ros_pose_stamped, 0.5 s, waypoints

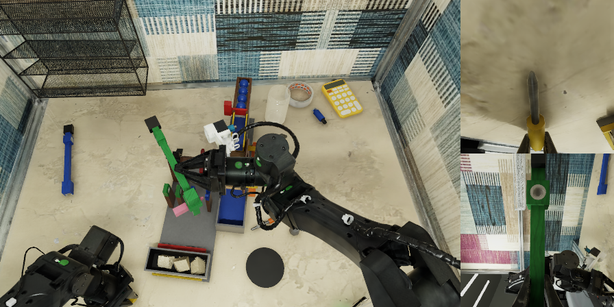R 301 41 267, 8 100 0, -1 1 -100, 14. L 97 192 20, -14 -33 -93, 73 -68 13, 14. Camera 19 -46 827, 49 -2 -87, -5 -100 -1
right_pose: {position: {x: 0.3009, y: 0.0413, z: 0.2668}, orientation: {x: -0.705, y: 0.032, z: -0.026, w: 0.708}}
right_gripper: {position: 0.0137}
left_pose: {position: {x: 0.0969, y: 0.1918, z: 0.0195}, orientation: {x: 0.906, y: 0.383, z: -0.132, w: 0.127}}
left_gripper: {position: 0.0140}

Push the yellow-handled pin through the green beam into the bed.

right_pose: {position: {x: 0.3010, y: 0.0413, z: 0.2666}, orientation: {x: -0.705, y: 0.032, z: -0.025, w: 0.708}}
right_gripper: {position: 0.0000}
left_pose: {position: {x: 0.0870, y: 0.1976, z: 0.0443}, orientation: {x: 0.905, y: 0.383, z: -0.148, w: 0.108}}
left_gripper: {position: 0.0000}
